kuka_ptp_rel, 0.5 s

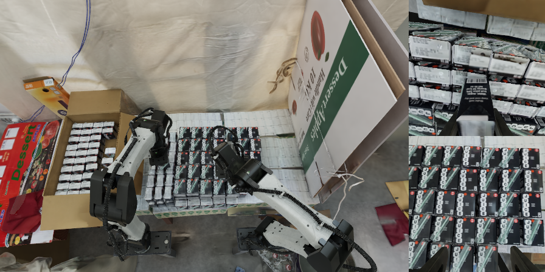R joints 42 65 58 -56 22 36, 239 -102 192, 57 0 -83, 0 -100 0, 67. L joints -14 97 76 -70 0 -112, 291 160 115, -2 0 -100, 99 14 -2, 32. Camera -81 3 967, 49 -2 -87, -4 -100 0

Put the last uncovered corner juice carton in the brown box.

R: GRIP(67.9)
L: PTP_REL {A1 7.79, A2 0.76, A3 9.41, A4 -8.06, A5 -0.29, A6 8.51}
L: GRIP(25.6)
